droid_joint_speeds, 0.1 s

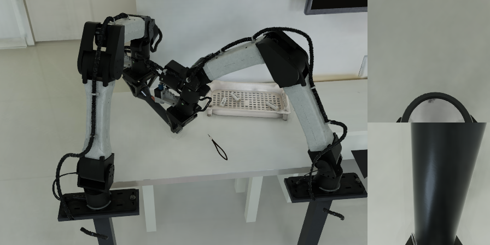R joints 56 121 87 -37 0 10, 265 81 42, 19 27 -94, 72 -69 -5, 26. L joints -20 114 95 -66 -5 -62, 383 187 111, 13 5 -99, 66 -75 5, 49. Camera -741 151 876, 77 -7 -63, -9 -100 0

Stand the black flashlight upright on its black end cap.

[0.07, -0.28, -0.66, 0.81, 0.27, 0.11, 0.83, -0.35, -0.29, -0.19, 0.22, -0.46, -0.07, 0.60]
